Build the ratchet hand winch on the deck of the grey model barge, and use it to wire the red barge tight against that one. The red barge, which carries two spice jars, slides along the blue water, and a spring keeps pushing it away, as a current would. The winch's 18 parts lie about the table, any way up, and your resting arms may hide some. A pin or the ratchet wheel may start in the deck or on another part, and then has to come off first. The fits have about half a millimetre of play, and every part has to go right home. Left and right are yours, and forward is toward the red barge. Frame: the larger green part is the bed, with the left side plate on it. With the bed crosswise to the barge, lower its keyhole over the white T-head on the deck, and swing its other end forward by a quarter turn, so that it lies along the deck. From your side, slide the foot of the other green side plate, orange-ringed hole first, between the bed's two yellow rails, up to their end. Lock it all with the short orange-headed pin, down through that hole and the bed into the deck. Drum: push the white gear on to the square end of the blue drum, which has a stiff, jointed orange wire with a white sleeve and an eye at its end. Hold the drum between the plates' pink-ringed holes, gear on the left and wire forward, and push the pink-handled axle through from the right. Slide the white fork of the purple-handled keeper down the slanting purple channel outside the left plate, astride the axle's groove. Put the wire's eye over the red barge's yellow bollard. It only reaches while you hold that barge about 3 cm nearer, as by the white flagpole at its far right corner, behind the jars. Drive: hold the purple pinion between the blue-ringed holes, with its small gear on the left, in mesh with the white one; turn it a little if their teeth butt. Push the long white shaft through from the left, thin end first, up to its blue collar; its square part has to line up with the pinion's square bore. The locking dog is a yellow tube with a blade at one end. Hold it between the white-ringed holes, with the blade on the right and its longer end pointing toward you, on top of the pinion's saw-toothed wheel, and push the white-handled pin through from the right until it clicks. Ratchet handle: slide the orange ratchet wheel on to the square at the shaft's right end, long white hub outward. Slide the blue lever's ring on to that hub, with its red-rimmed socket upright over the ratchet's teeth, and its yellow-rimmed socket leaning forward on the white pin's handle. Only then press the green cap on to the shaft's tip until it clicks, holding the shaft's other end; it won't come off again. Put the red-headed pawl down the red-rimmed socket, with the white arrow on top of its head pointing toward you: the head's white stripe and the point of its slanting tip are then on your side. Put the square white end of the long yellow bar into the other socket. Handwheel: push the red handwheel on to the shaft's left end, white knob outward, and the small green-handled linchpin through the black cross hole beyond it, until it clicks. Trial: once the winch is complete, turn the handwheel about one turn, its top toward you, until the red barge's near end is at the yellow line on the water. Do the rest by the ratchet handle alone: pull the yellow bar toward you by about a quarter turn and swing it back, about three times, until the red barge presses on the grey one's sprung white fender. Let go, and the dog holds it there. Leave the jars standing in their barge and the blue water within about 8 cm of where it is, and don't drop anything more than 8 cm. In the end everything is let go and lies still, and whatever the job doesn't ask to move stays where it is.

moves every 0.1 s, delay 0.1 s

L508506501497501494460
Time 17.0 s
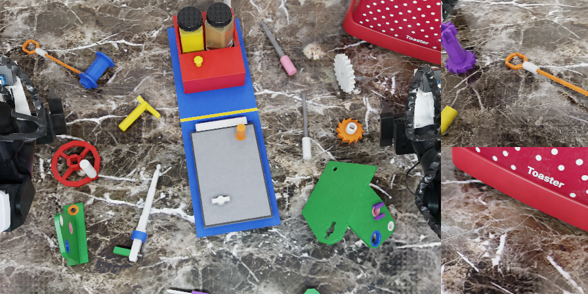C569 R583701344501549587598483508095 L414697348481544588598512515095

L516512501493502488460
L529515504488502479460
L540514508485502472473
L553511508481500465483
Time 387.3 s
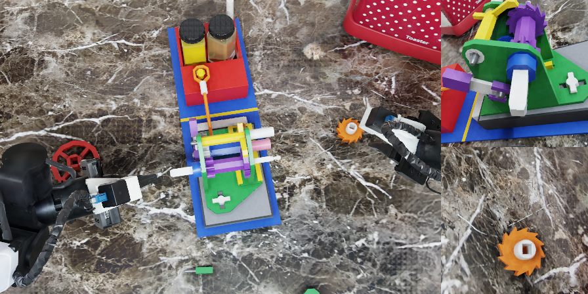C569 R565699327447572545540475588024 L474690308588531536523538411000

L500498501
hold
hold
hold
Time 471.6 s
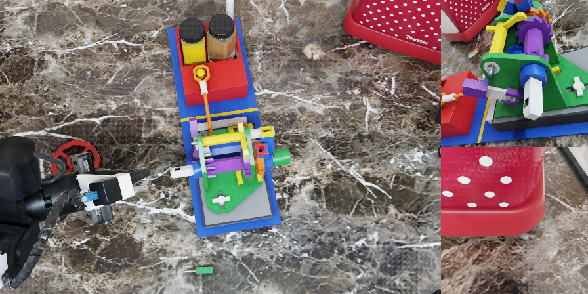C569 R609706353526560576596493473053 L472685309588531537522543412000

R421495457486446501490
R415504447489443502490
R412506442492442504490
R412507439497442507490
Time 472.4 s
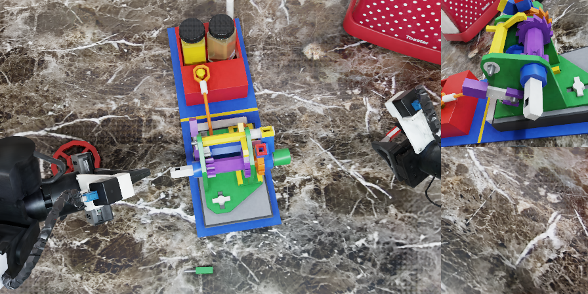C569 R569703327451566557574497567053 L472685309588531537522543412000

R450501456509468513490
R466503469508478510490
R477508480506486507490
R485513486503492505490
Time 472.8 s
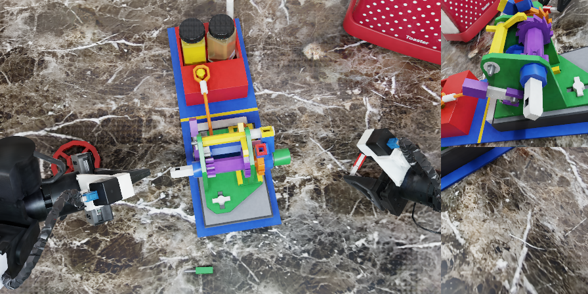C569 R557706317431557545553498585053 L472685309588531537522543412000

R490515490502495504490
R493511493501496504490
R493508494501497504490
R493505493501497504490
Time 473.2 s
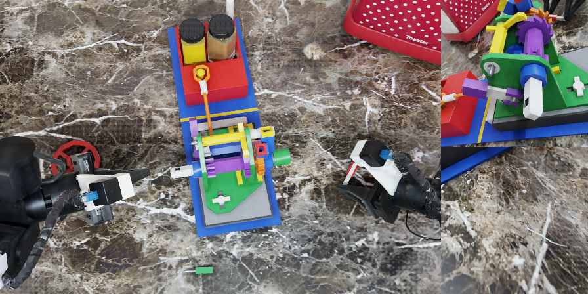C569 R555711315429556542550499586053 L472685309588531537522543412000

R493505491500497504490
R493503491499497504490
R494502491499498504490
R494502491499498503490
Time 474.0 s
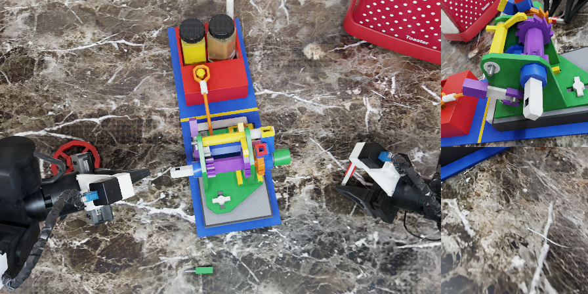C569 R555712315428555542549498587053 L472685309588531537522543412000

R496501493498499502490
R498501495
R498501496
R499501497
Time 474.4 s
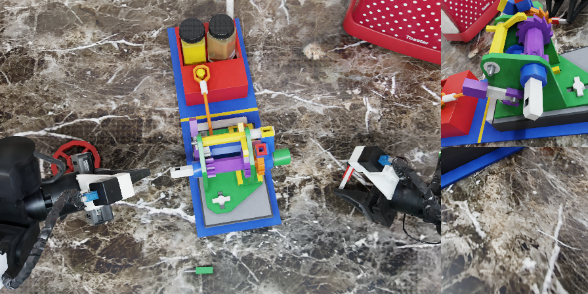C569 R554712314426553541548499588053 L472685309588531537522543412000

R500501498
hold
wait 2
R500501499499500500528
R500501499499500500528
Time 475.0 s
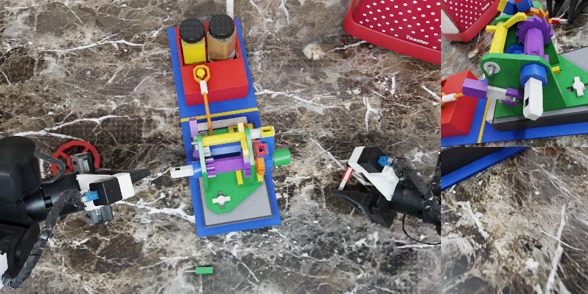C569 R553712313426553541548500588054 L472685309588531537522543412000

R502500499500500500524
R504498502
R505496501
R506495499
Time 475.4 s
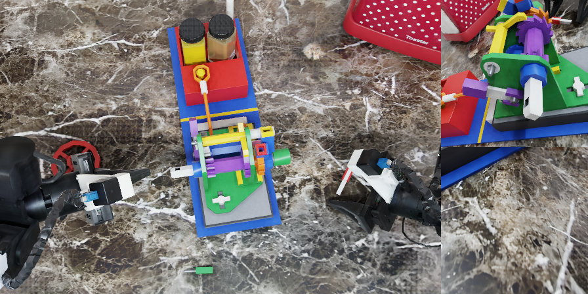C569 R553713311426554539547502588079 L472685309588531537522543412000

R509493496500500500500
R510491495500500501500
R512487494495502502500
R513484495492503503500
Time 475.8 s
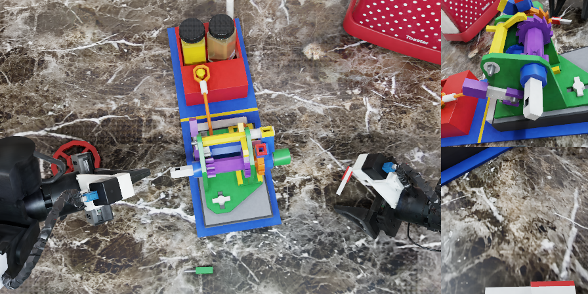C569 R555713309426556538548505587079 L472685309588531537522543412000

R511477501481509503500
R507474505470513502500
R505476510460519500500
R505482510453524498500
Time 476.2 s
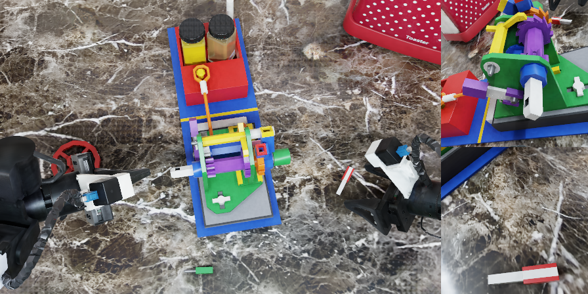C569 R558706310428561533555521581079 L472685309588531537522543412000

R505489507449528495500
R506494504447531493500
R506496502449534489500
R507495502451536486500
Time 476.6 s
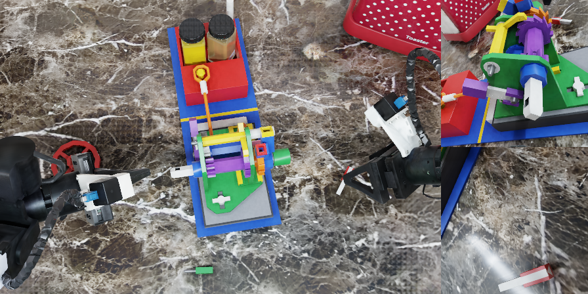C569 R558700314437575518571548551079 L472685309588531537522543412000

R507493501454537481500
R508492502456538478500
R509491502461538475500
R510491501464538473500
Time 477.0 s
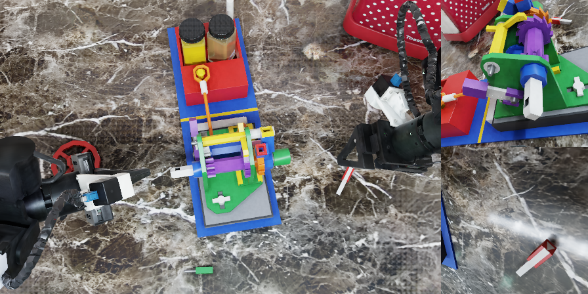C569 R557697316453588499588547504079 L472685309588531537522543412000

R510493501471535472500
R509494502476531472500
R508500503483526475500
R508504505488522478500
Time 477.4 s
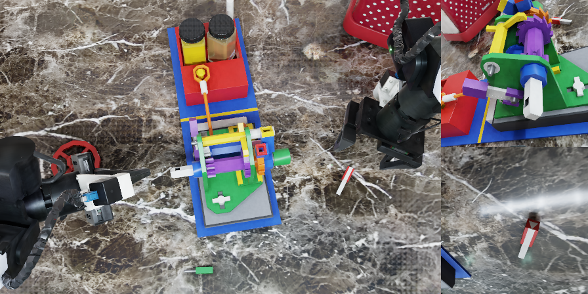C569 R556694317472595484592521467079 L472685309588531537522543412000

R507508505492516484500
R506509506495511488500
R505506507498506492500
R505503507500503494500
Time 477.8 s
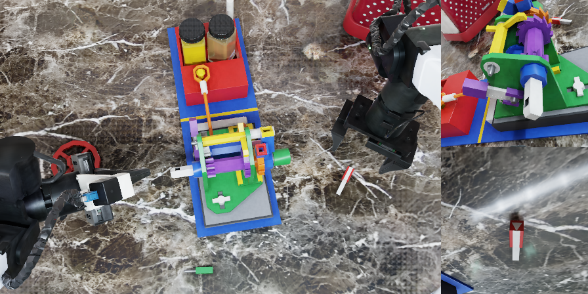C569 R556697317482596477588505453079 L472685309588531537522543412000

R504500508501502496500
R504499508501501496500
R504499508501501497500
R504500508501501497500
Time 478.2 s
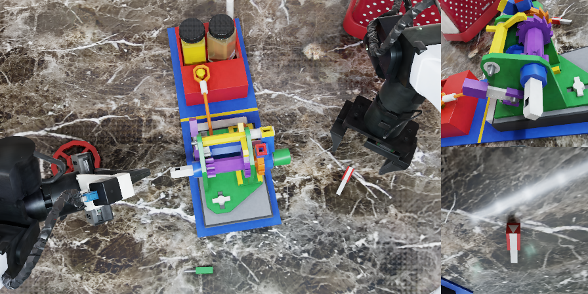C569 R556697317484596477587503451079 L472685309588531537522543412000

R503501506
R502501503
R502500502
hold
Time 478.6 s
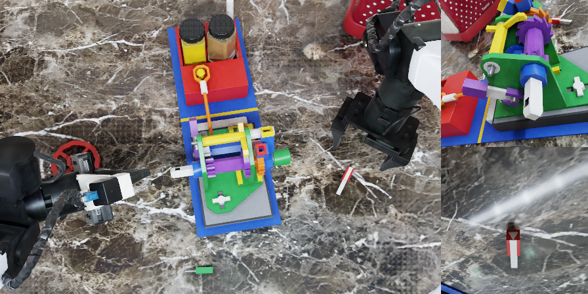C569 R557697319486596478587502451079 L472685309588531537522543412000

hold
hold
hold
R499506502503500499460
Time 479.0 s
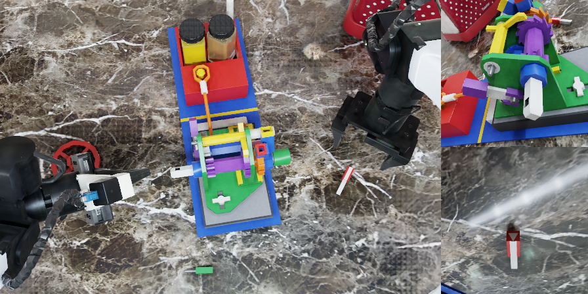C569 R557697319486597478587501451079 L472685309588531537522543412000

R497511505506500499460
R496519502508499498467
R494524498509499498487
R493524497509499499493
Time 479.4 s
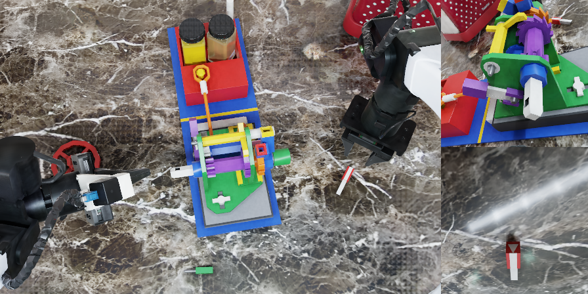C569 R557701318488597479587500451031 L472685309588531537522543412000

R493521500509499500500
R495518504508500501500
R496517503507500501500
R497513501505500500500
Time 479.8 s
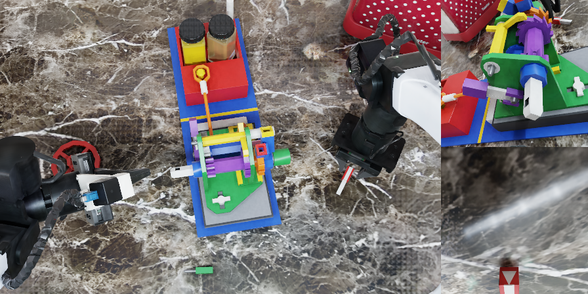C569 R555709316489598481588500452028 L472685309588531537522543412000

R497511498503499500500
R497507500
R498505500
R499504499
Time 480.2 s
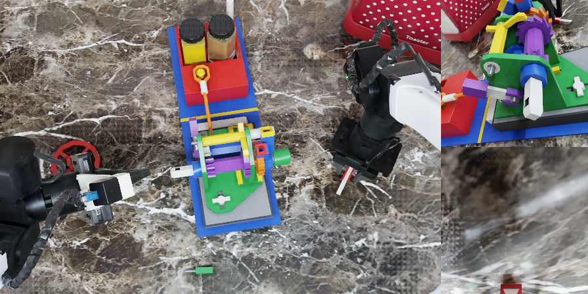C569 R555712316489598483588501452028 L472685309588531537522543412000

R499504498
R499503498
R499502499
hold
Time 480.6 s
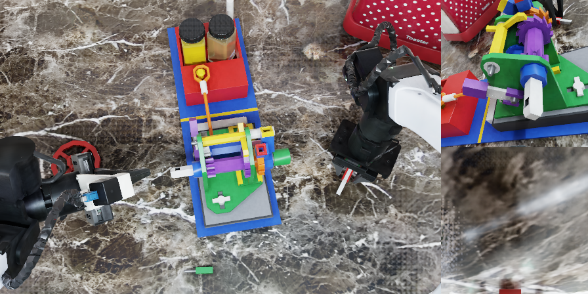C569 R555713315490598483588501452028 L472685309588531537522543412000

hold
hold
R500498500
R500498500
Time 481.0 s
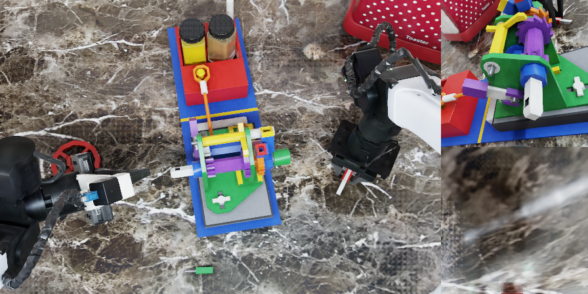C569 R555713315490598484588501452028 L472685309588531537522543412000

R500498500
R500498500
R500498500
hold
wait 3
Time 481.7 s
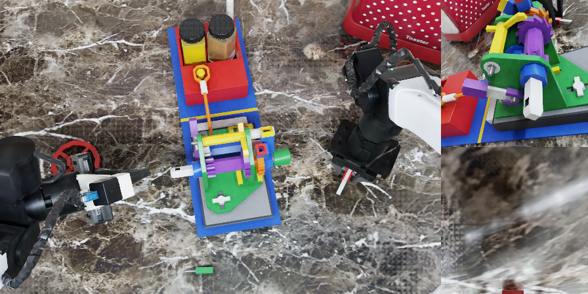C569 R555713315489598484588502452028 L472685309588531537522543412000

hold
R500500500500500500472
R500500499500500500472
R500500500500500500490
R500500500500500500489
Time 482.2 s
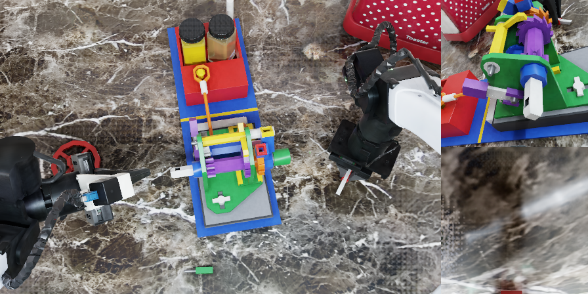C569 R555713315489598484588502452011 L472685309588531537522543412000

R500500500500500500489
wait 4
R501492497498500500490 L503501500495499500500
R502485493497500499490 L506502500490499500500
R502472497500498497490 L510500502482497501500
R501461504504496496490 L513499504476496501500
R494451517516488492490 L518496504468495502500
R488447523525480488490 L520497503462493504500
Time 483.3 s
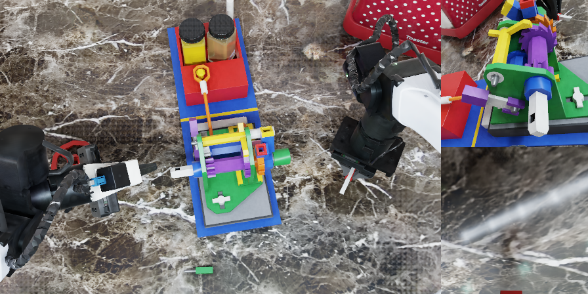C569 R555705315492599486589501455011 L476682311587535534523532408000

R479439524533475485490 L524494500458492506500
R475433527538473484490 L525493498455491508500
R470428529543475486490 L525493495456490511500
R467425531547476488490 L524494492457490512500
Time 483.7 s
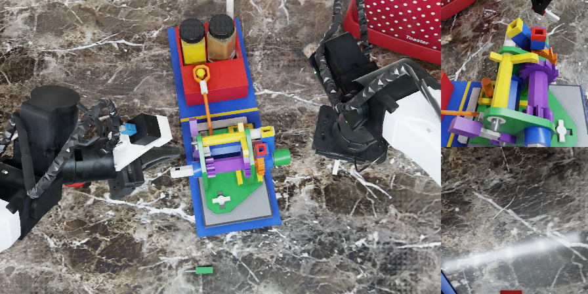C569 R546687318503598518598500481011 L486675314585547523525502403000

R461422530551480491490 L521495489462490513500
R457419530554483495490 L518496488466490513500
R455417522556487499490 L514498488471491513500
R455417514557491503490 L512498489475492512500
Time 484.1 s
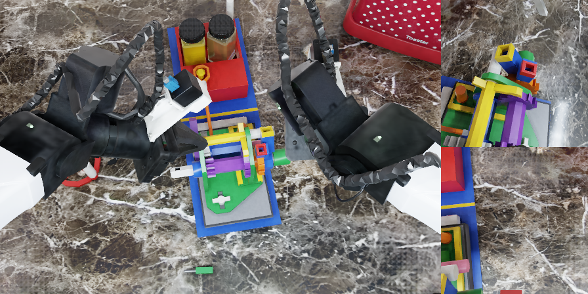C569 R532665321498579562600496507011 L495669313579560512532476409000

R459422500554496510490 L508500490480494511500
R462424490552500516490 L507501490483495510500
R472451487541503519490 L505502491487496508500
R481475487532504519490 L504502492490497506500
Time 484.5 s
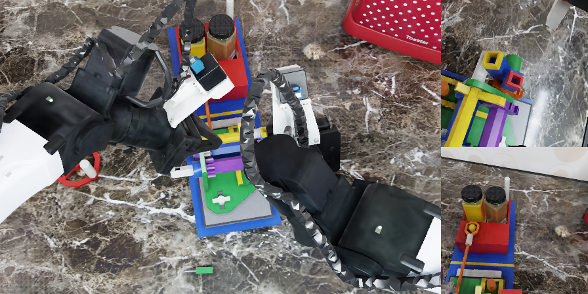C569 R518650316484541590598495520011 L500666312574567505538464415000

R492505494520505515490 L501503494493498505500
R496521499512504512490 L500503495495499503500
R498522503508503510490 L500504496496499503500
R498520505506502509490 L500504496497499502500
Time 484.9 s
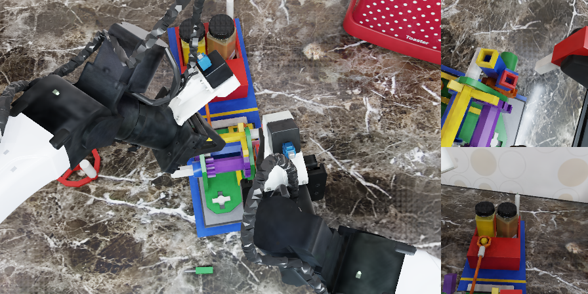C569 R516658312482525595598497519011 L500665312572569503541462417000

R497517505504502506490 L501503497497499502500
R497514505503502504490 L501503497
R497503506503502505490 L501503497
R497497506503502505490 L500502498
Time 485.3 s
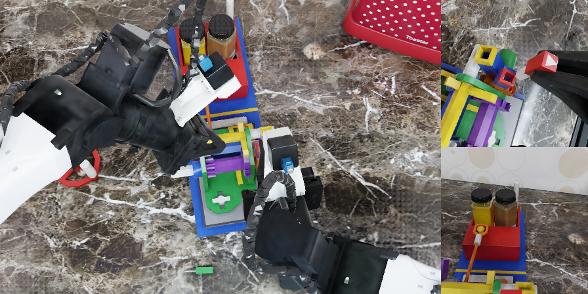C569 R516667312482524595598497519011 L500666311571570502542460418000

R497493505503502505490
R497493505503501504490
R498494505503502504490
R498495505502502503490
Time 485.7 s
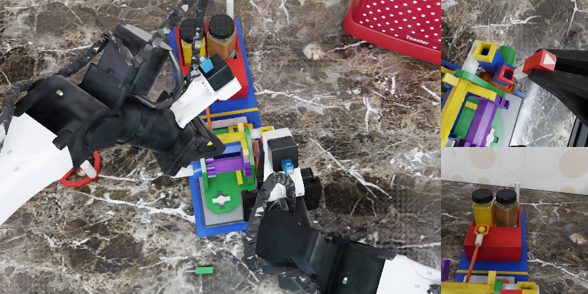C569 R516667312482523596598499519011 L500667310570571502542460419000

R498496504502501503490
R499496503
R500496502
R500498501
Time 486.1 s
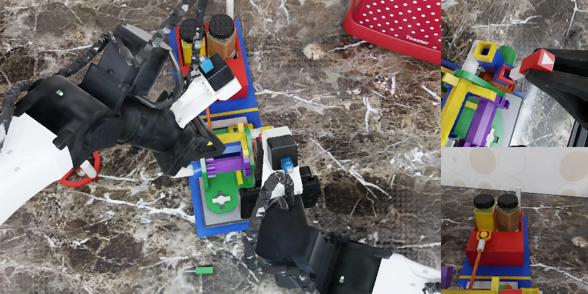C569 R515666312482521596598501519011 L500667310570571502542460419000

hold
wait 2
R500502500
R500503500
R500503500
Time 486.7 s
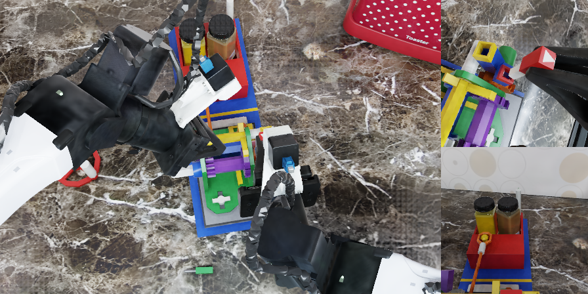C569 R515666313482520596598502518011 L500667310570571502542460419000

R500504499
R500505499
R500506499
R500504499
